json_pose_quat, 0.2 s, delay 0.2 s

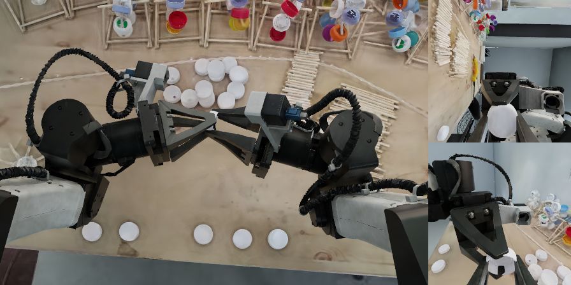R 312 1 154, 23 97 -1, 97 -23 -2, 28. L 310 14 157, 28 -96 -2, 3 -1 100, 28. Camera 107 -9 699, 31 2 -95, 7 -100 0
{"right": {"position": [0.312, 0.001, 0.154], "rotation": [0.440, -0.562, -0.435, -0.548], "gripper": 0.028}, "left": {"position": [0.310, 0.014, 0.157], "rotation": [0.696, 0.704, 0.110, 0.090], "gripper": 0.028}}

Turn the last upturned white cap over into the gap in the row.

{"right": {"position": [0.311, 0.001, 0.154], "rotation": [0.441, -0.561, -0.438, -0.547], "gripper": 0.023}, "left": {"position": [0.313, 0.015, 0.153], "rotation": [0.695, 0.704, 0.115, 0.091], "gripper": 0.023}}
